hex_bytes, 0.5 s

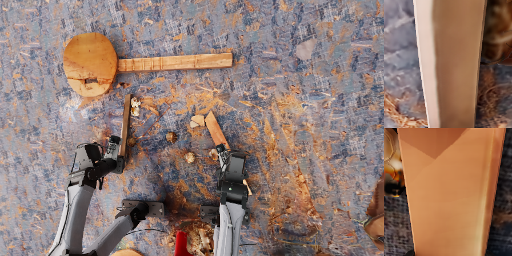R 12 786 -247, 1 100 -1, 90 0 44, 49. L -464 781 -235, -5 100 -1, 99 5 -16, 28. Camera 803, -19 98 -12, 98 19 0

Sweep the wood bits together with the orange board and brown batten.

9157E58017F47E739B79D667D7C80C7BE80434DB85
